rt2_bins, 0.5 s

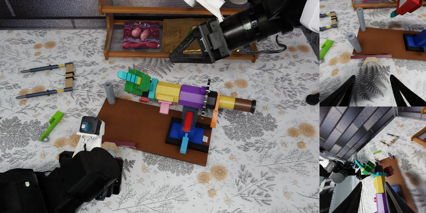R 334 -45 258, -1 87 -49, 77 -31 -56, 50. L 209 121 64, 72 -15 -68, -18 -98 3, 78. Camera -30 4 590, 59 -2 -81, -2 -100 1

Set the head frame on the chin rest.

0 128 128 128 128 128 128 122 131 127 118 127 126 128 45
